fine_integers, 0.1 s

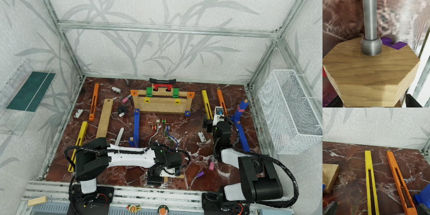R 387 -279 131, 96 -6 -29, -3 -99 10, 92. L 95 24 32, 0 9 -100, -100 -4 0, 72. Camera -155 -23 967, 57 3 -82, 6 -100 0
38686,-27918,13127,24433,509,18146,9180,9487,2357,3198,-22204,21305,940,7159

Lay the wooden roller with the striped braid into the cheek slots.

37898,-26813,14098,26041,355,18042,9180,9478,2362,3526,-22200,21306,1038,2976
